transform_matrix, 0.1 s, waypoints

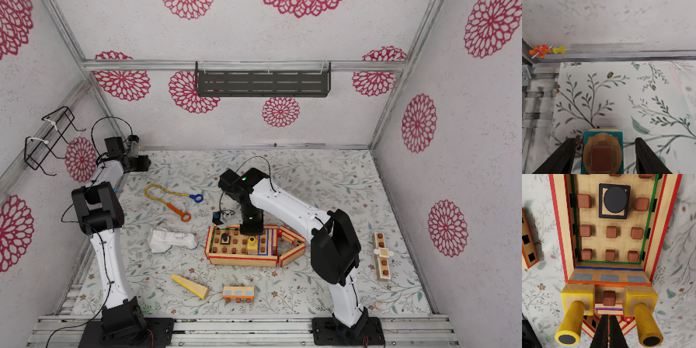R 255 -29 139, 0 0 -100, 100 0 0, 3. L 637 462 40, 70 -3 -71, -4 -100 0, 55. Camera -130 -65 890, 63 1 -77, 0 -100 -1
right matrix: 0.003 1.000 0.001 0.255 1.000 -0.003 0.004 -0.029 0.004 0.001 -1.000 0.139; gripper: 0.003
left matrix: 0.713 -0.037 0.700 0.637 -0.027 -0.999 -0.026 0.462 0.700 0.000 -0.714 0.040; gripper: 0.055

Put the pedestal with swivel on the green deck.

right matrix: 0.003 1.000 0.004 0.255 1.000 -0.003 0.008 -0.030 0.008 0.004 -1.000 0.139; gripper: 0.004
left matrix: 0.706 -0.046 0.707 0.638 -0.034 -0.999 -0.031 0.462 0.707 -0.002 -0.707 0.043
